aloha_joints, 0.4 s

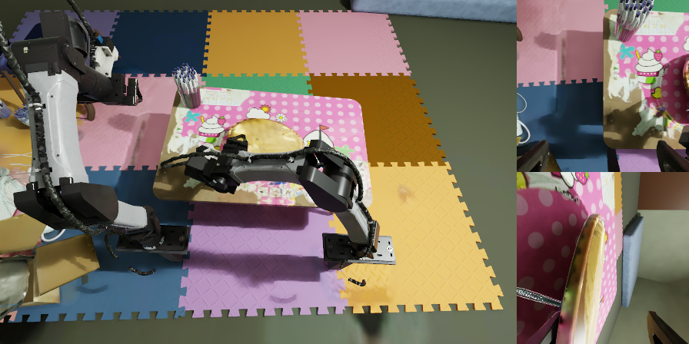R joints 73 123 92 -49 64 -11, 268 60 122, 89 -18 -43, 42 -9 90, 70. L joints 13 77 99 -84 7 11, 276 356 311, 48 -1 -88, 0 -100 1, 93. Camera -190 -4 832, 46 1 -89, 4 -100 1
[0.234, 1.350, 1.725, -1.461, 0.120, 0.198, 1.00, 1.282, 2.142, 1.601, -0.848, 1.119, -0.191, 0.75]

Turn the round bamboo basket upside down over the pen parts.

[0.234, 1.350, 1.725, -1.461, 0.120, 0.198, 1.00, 1.292, 2.232, 1.589, -0.836, 1.064, -0.179, 0.80]
